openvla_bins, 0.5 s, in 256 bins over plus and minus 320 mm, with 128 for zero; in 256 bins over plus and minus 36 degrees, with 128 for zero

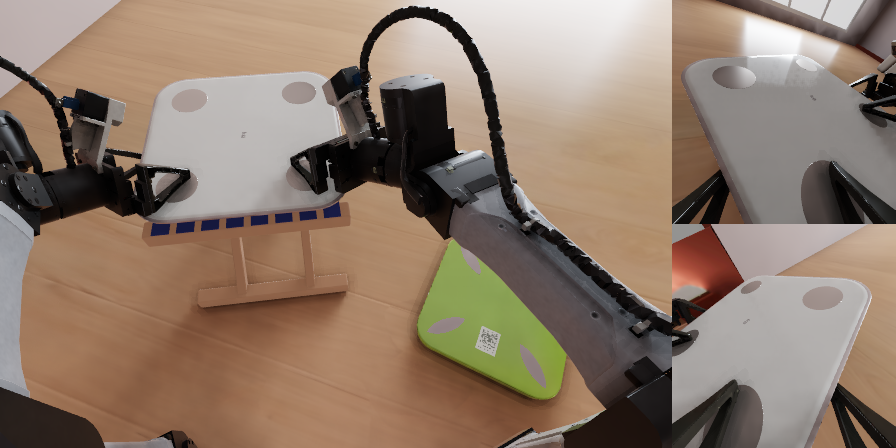R -21 -107 562, -68 -23 69, 71 -41 57, 93. L -252 -81 547, 60 -35 72, 80 30 -52, 93. Camera 707, -1 -54 -84

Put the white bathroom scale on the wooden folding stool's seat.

124 134 133 128 116 115 255 131 132 133 121 142 131 255
